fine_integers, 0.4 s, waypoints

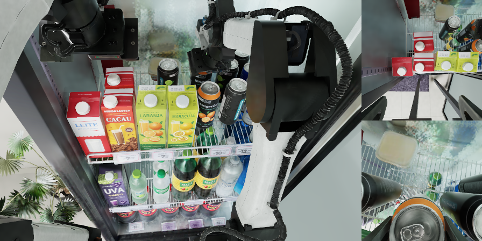R 482 -142 156, 52 10 -85, 18 -98 -1, 66. L 274 101 370, 50 -1 -87, -1 -100 1, 94. Camera -97 17 654, 61 -11 -79, -10 -99 6
48244,-14193,15586,-29557,-2585,-8465,6597,27400,10068,36994,30266,-203,8059,9400

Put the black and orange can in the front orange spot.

49628,-13079,35026,-29278,-169,-10956,4638,27391,10076,36992,30273,-209,8057,9400
